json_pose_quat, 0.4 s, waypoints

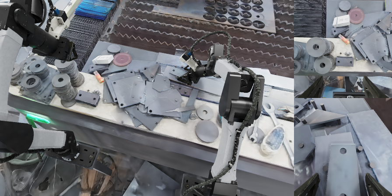R 498 -87 20, 15 73 -67, 96 -27 -8, 77. L 270 328 282, 41 0 -91, 2 -100 1, 66. Camera -60 -54 753, 45 13 -88, 27 -96 0
{"right": {"position": [0.498, -0.087, 0.020], "rotation": [0.275, -0.737, -0.539, -0.302], "gripper": 0.077}, "left": {"position": [0.270, 0.328, 0.282], "rotation": [0.003, 0.977, 0.012, 0.212], "gripper": 0.066}}

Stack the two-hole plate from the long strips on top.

{"right": {"position": [0.499, -0.087, 0.020]}, "left": {"position": [0.276, 0.331, 0.287], "rotation": [-0.006, 0.973, 0.010, 0.229]}}
